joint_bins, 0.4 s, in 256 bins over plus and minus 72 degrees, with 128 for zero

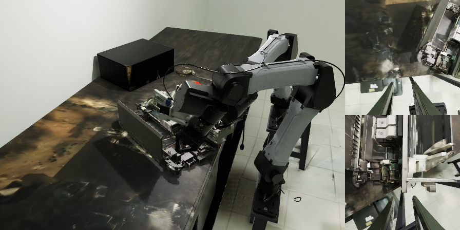R joints 71 117 104 -82 29 102, 197 98 145, 43 -22 -87, -49 -87 -2, 37. L joints 36 73 72 -66 19 37, 258 349 220, 49 -5 -87, -9 -100 1, 38. Camera 57 946 736, 30 -78 -55, -93 -36 0

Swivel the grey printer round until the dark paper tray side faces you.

125 127 113 143 128 125 106 128 128 128 128 128 128 105
